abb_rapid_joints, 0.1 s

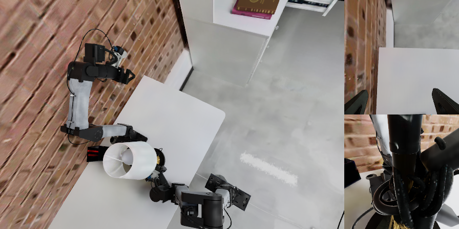R joints 116 101 30 62 52 8, -51 94 135, 43 90 -10, 90 -44 0, 23. L joints 14 77 98 -83 7 12, 276 357 303, 47 -1 -88, 1 -100 1, 92. Camera 99 -188 943, 13 33 -93, 47 -85 -24
T_ROB_R: MoveAbsJ [115.8,101.2,30.5,61.7,51.5,7.5], vmax, fine, tool0;
T_ROB_R: g_MoveTo 23.4;
T_ROB_L: MoveAbsJ [13.6,76.8,97.7,-83.3,7.0,11.5], vmax, fine, tool0;
T_ROB_L: g_MoveTo 92.2;

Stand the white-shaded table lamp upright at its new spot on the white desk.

T_ROB_R: MoveAbsJ [118.5,106.4,33.8,61.7,49.1,6.8], vmax, fine, tool0;
T_ROB_R: g_MoveTo 0.0;
